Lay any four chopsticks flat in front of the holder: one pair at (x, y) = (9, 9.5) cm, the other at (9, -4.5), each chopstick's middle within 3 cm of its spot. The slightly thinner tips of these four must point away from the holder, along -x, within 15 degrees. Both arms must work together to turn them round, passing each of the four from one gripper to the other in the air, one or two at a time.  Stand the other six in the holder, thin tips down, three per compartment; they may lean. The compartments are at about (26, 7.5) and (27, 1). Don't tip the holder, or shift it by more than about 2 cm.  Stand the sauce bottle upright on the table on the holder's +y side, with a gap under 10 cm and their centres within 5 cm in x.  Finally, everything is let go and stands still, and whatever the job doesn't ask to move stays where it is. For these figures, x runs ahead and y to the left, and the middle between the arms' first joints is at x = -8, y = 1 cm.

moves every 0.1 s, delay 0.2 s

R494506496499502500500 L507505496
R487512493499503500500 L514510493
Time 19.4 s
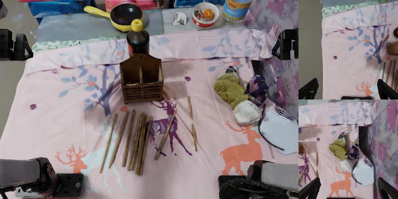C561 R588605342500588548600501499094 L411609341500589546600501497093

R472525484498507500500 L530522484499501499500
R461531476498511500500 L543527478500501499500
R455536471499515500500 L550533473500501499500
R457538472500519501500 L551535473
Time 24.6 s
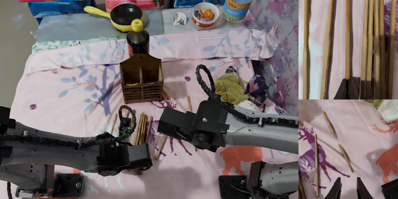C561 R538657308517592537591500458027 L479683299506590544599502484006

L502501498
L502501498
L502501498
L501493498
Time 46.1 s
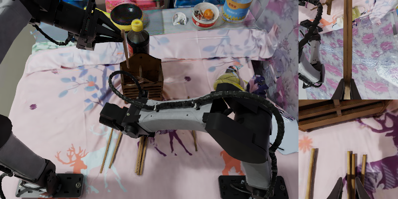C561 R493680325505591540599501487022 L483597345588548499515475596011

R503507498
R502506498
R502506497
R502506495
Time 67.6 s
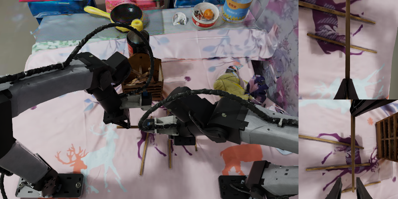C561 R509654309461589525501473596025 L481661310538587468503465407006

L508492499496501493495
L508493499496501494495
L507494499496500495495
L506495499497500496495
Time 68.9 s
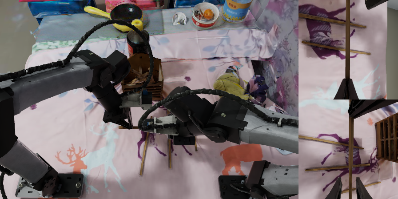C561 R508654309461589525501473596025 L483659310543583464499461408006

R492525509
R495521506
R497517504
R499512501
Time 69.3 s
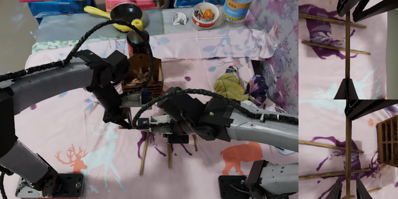C561 R505660313462589525501473596025 L483659310543583464499461408006

R502509499
R504509498500500499487
R505510497499500499487
R506510497499500498480
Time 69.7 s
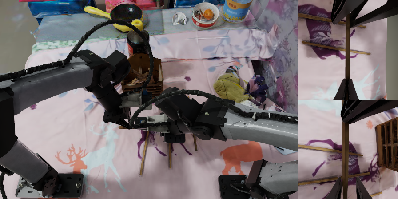C561 R503660314460588527501472596020 L483659310543583464499461408006

R505509498499500498487
R505507499500501498494
R505507499500501498494
R506506499500500498494 L500500498499500500521
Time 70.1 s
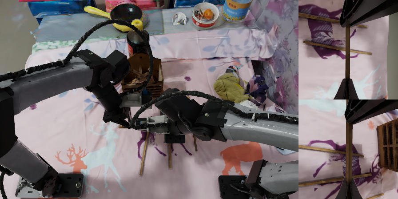C561 R503661313459587526501472596006 L483659310543583465499462408006

R506506498499500497494 L501500498499500500521
R506504498499500497494 L501499498499500500516
L501499499
R498498500
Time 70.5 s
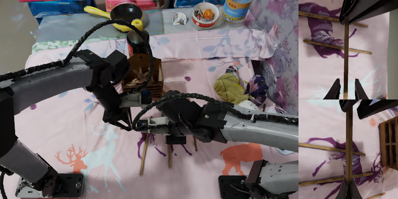C561 R505664313462589526501472596006 L482660310542583465499461408026

R497497501
R497497501 L499494502
R497497501 L496489505
R497498500499505502494 L491479509
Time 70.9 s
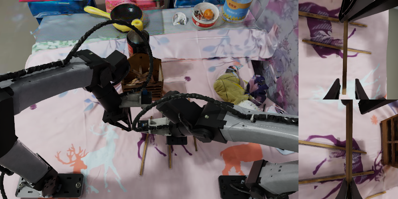C561 R505664313462589526501472596006 L482659310542583464499461408026

R497499500499509502494 L488472513
R498503499497521504494 L484461518504496498500
R499506498495531505494 L481454519506492498500
R499509496493540507494 L486445529511483497500
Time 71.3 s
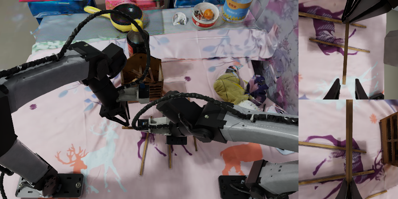C561 R506664313464589528511474596006 L479651315545583467502462408026

R501512497493546508494 L493437539515476496500
R503512498493549508494 L501440551518469497537
R505512499494551509494 L504448560518464497537
R505511499494552509494 L506458568518460498520
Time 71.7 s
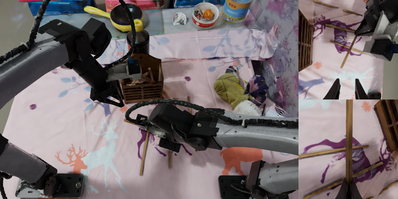C561 R505668311471590533542481589006 L479635324554583485517472405042

R504508499495552510494 L507463577520458497500
R503507499496552510494 L508465586522456496500
R504508498496552510494 L509467592523456494500
R506510498497550509494 L509471593523457494500
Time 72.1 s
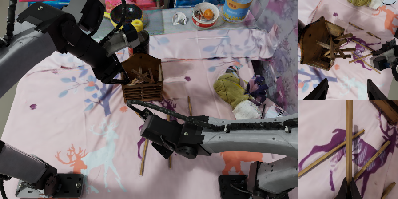C561 R507673310484591538582491556006 L482623345554581522554487417062

R507511497498548508494 L509473590523459494500
R507512497499541506494 L507474574521467494500
R506513498500535505494 L504474559519474495500
R506512500501526503494 L501476540515482496500
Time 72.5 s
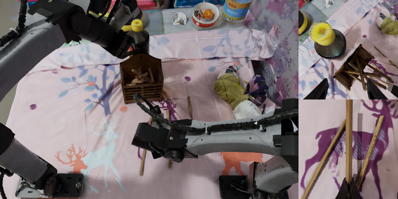C561 R508677309494592538598498522006 L485621364545576547576495435062

R505511501502518501494 L500478528512488497500
R503505502503511500494 L500482520510492497500
R502501502503507500494 L501485516509494498500
R501498502503504500494 L501486515508495498500
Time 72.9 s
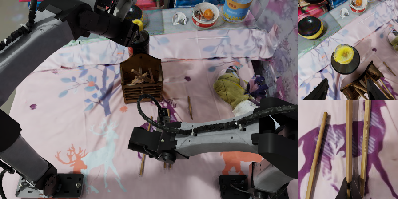C561 R510681308499593537600500501006 L485619370540572556583497444062

R502498502503502499494 L501487514508496499500
R502498502503501499494 L502488512507497499500
R502498502503501499494 L502491509505498499500
R502498502503501499494 L502495505503499499500
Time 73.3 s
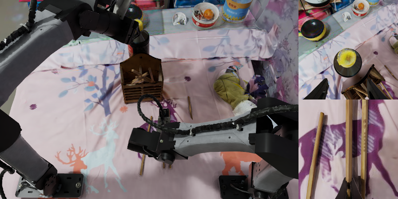C561 R510681308499593538600501499006 L485616373539569561585500447062

R502499501 L501498502
R502499501
hold
L500502499
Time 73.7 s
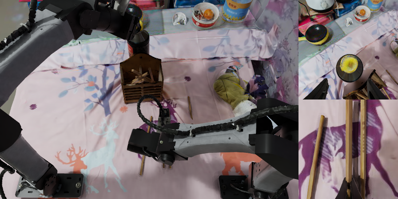C561 R510681309500592540600501498006 L485615374539567563585500447062

hold
hold
hold
hold
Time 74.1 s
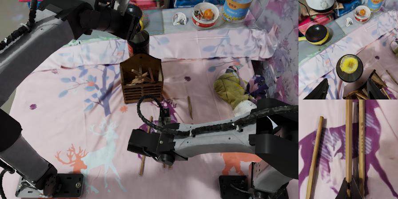C561 R510681309500592540600500498006 L485615374539567563585500447062

R500500500500500500514 L502506503
R500500500500500500510 L505511506
R498492498500501500508 L510519511
R495484495 L513524514
R479475480500506500500 L514524514500501500500
R466469465500510501500 L512523513
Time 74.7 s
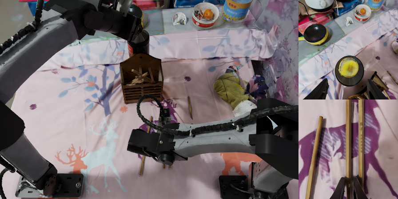C561 R510679308501592540600500498017 L488619377539568563585500447062

R459475453500513500510 L508518509
R466486450499516497510 L505513506
R488503466499516494506 L503509502500501500490
R503514482500514494500 L502507501500501500490
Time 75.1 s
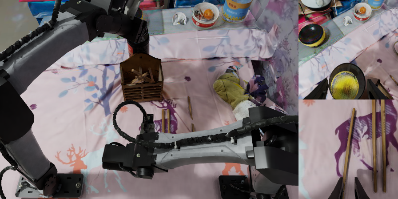C561 R490670293499592540599506491026 L491624381539567563585500447060

R514513495500510494500 L501508500499500500478
R513508501500507496500 L500509499499500501483
R509504501500504497500 L500510499499500501460
R507503501500502497500 L501510498498501501463
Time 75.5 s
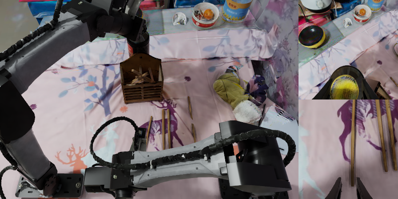C561 R491672290505591540599502483026 L491623381539567563585501447037

R507503501499502497500 L501505499498501501466
R507503501499501497500 L500499500498501501466
R505503501 L500489504498501501466
R504503501 L499478507
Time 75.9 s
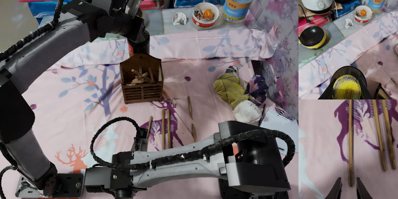C561 R492672290506591540598502482026 L491623382539566564585501447035

R503503500 L499471509
R502502500 L498464507
L496461505502501498490
L496459504504501497490
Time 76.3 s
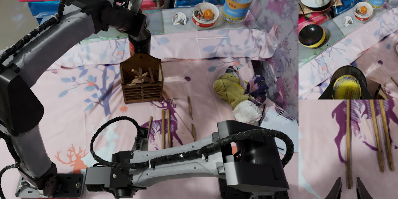C561 R492673290507591540598500481026 L492623384537571560585501447035

L496459503506501495490
L498459503508501494490
L499459504509501494490
L499459504509501493490
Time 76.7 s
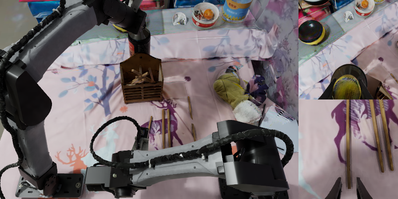C561 R492673290507591540598500481026 L491623384535575556584501446034

L499459504509501493490
L499459504509501493490
L500459504510500493490
L502460505510500494490
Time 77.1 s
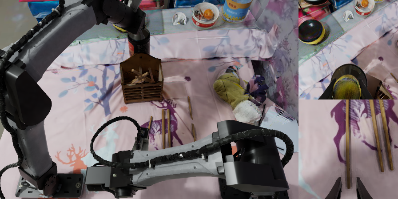C561 R493673290508592539598500481026 L491623384535576555584500446034

L504461507511500494490
L504462508512500493490
L504468508511500494490
L503476506509500495490
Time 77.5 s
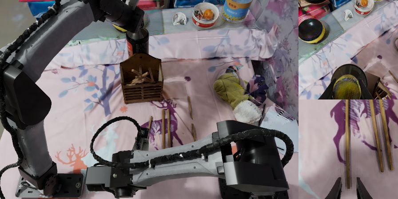C561 R493673290508592539598500481026 L491619384537574556584500446034

L502481504507500496490
L501485503505500497490
L501490503504500498490
L501496503
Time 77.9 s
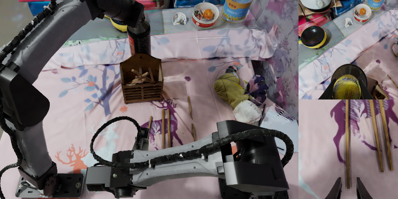C561 R493673290508592539598500481026 L491615384539570560584500446034

L501500502
L501502502
L500503501
L500503501
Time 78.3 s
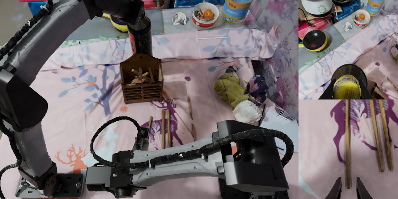C561 R493673290508592539598500481026 L491613385540568561584500446034

L500503501
L495503501
L491503500
L479503500
L468502498
L454500496
L445498495
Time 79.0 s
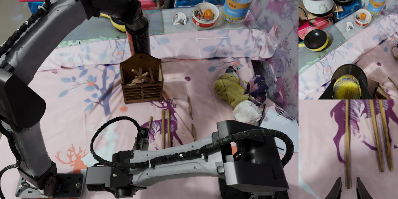C561 R493673290508592539598500481026 L487614386540569561584499446034

L441497491
L442498487
L455502473500504500490
L468506461499506499490
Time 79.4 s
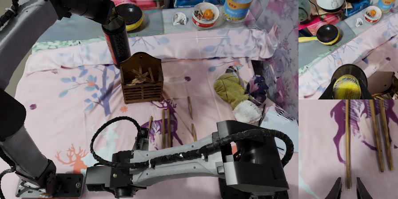C561 R493673290508592539598500481026 L465612385536568564587501450034

L487513452498507498490
L504517448496508497490
L514523456496508496490
L517527465496506496490
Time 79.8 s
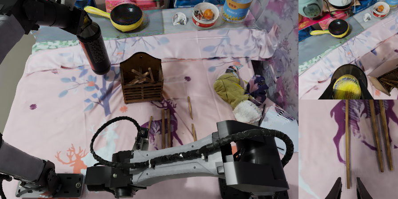C561 R493673290508592539598500481026 L452612372534567566587504451034

L516532479497505497490
L513534489497503497490
L510531498497502498490
L509527502498502498490
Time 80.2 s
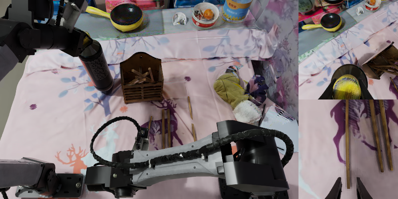C561 R493673290508592539598500481026 L454620360537568563585502448034

L509519504499502498490
L509514503
L509515502497502498490
L508515500496502499490
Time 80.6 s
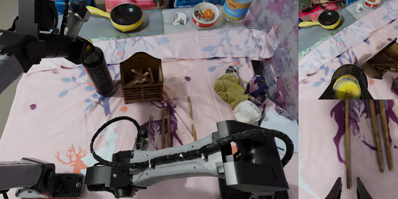C561 R493673290508592539598500481026 L454623361538566565585502448034

L508515499495502499540
L508515499495502499540
L507516498494502499540
L504543490482501503515
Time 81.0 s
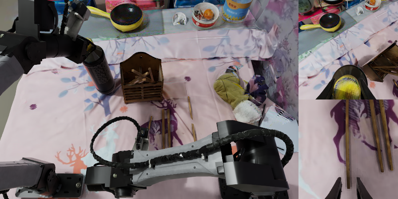C561 R493673290508592539598500481026 L455615364540556572585506448071

L498560481474501506510
L492555475473500506500
L484534464476500506500
L479516457479499505500
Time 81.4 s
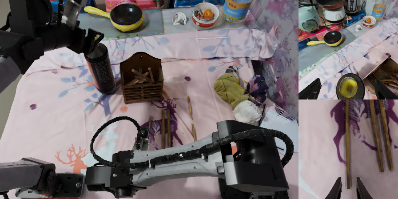C561 R493673290508592539598500481026 L458613365543553573584505446085

L478506457482499505500
L480503460484500505500
L485519468482500506500
L489535475479500506500
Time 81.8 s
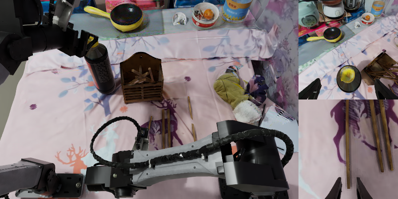C561 R493673290508592539598500481026 L454604358543553573584505447085

L492542479479500506500
L492541481480500506500
L492538483481500506500
L492538483481500505500
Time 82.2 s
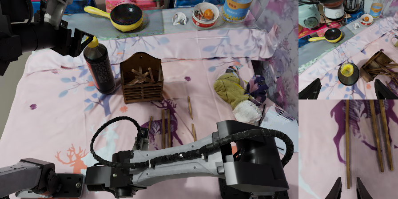C561 R493673290508592539598500481026 L453604356543555572584504446085

L493535484483500505500
L495530485485500504500
L496524486488500503500
L497519488490500502500
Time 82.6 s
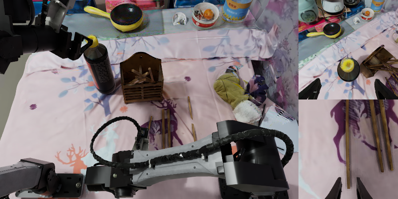C561 R493673290508592539598500481026 L452608355542561568584502446085

L498515490492500502500
L498512493494500501500
L499508495496500501500
L499504498
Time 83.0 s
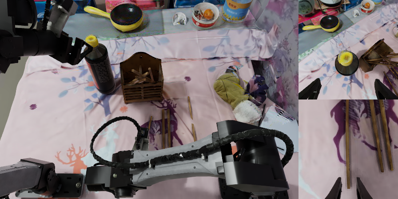C561 R493673290508592539598500481026 L451612353541566563584500446085

hold
hold
hold
hold
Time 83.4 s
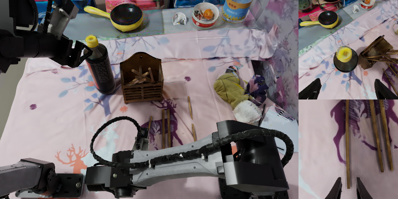C561 R493673290508592539598500481026 L451613352540568562584499446085

hold
R500509499
R499518499501499500500
R499523498
R498525499
R497521500
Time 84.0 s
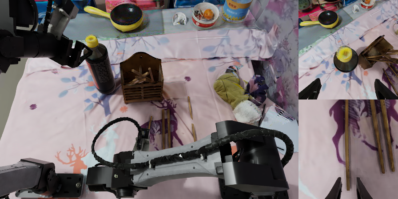C561 R493676290508592539598500481026 L451613352540568562584499446085

R497517500
R497513500501499501494
R498512500501499500494
R499510500501500499476
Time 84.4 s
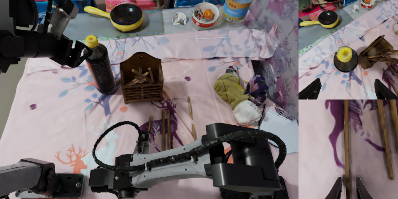C561 R493681290507592539598501481024 L451613352540568562584499446085

R499508500501500499479
R501506500500500498493
R502503499500500498495
R502493499500497498495
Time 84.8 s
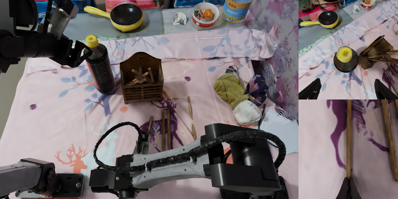C561 R492681290506592540598502481005 L451613352540568562584499446085

R502484499500495499495
R504472505497484500495
R505461511495474503495
R505459516492465505495 L499500492500502501500
R502464518491460507495 L498500485501505503500
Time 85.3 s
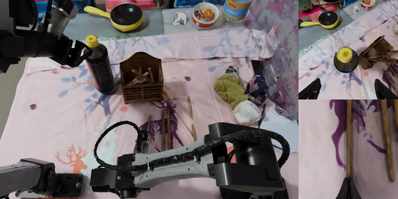C561 R495675293501593538600501495005 L451613352540567562584500446085

R499475516491456507495 L509514469501514508500
R498482513491453506495 L519528454502522513500
R496484511491451508495 L530543445501529517500
R494483510491450510495 L535549445502532519500
